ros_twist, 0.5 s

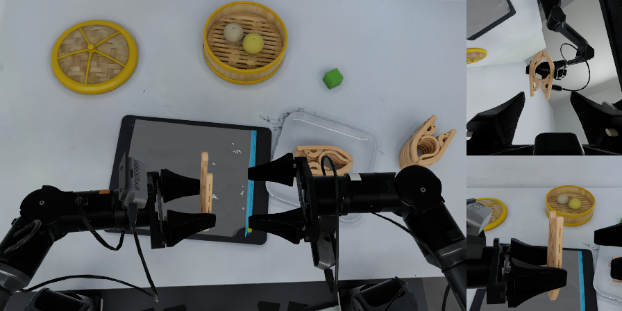R 147 -41 335, 3 100 -8, -89 6 45, 84. L 149 37 299, 9 -99 -14, 82 15 -55, 68. Camera 3 26 901, 34 -6 -94, -3 -100 5

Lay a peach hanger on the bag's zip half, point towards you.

right_twist: {linear: {x: 0.038, y: -0.039, z: -0.086}, angular: {x: -0.41, y: -0.13, z: -0.04}}
right_gripper: {position: 0.086}
left_twist: {linear: {x: 0.064, y: 0.044, z: -0.061}, angular: {x: 0.36, y: 0.19, z: 0.17}}
left_gripper: {position: 0.062}
